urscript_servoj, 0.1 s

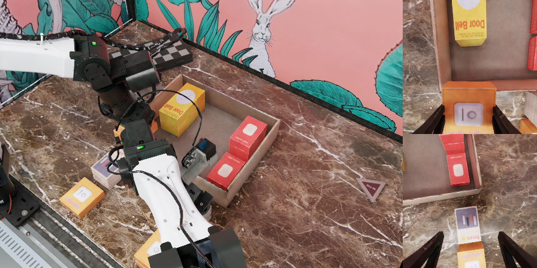R joints 58 81 61 -57 28 61, 216 -110 126, 48 -9 -87, -12 -99 3, 83. L joints -39 95 77 -59 -11 -38, 292 111 132, 29 0 -96, 0 -100 0, 62. Camera -98 -377 813, 52 39 -76, 60 -80 0
servoj([1.0171, 1.4173, 1.0608, -0.9969, 0.4846, 1.0690]) # right
rq_move(31) # right
servoj([-0.6723, 1.6498, 1.3466, -1.0346, -0.1921, -0.6560]) # left
rq_move(87) # left

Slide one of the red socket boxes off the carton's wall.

servoj([0.8148, 1.6875, 1.3545, -1.0457, 0.3709, 0.7723]) # right
servoj([-0.8473, 1.3883, 1.1170, -1.1118, -0.2293, -0.8434]) # left
rq_move(107) # left
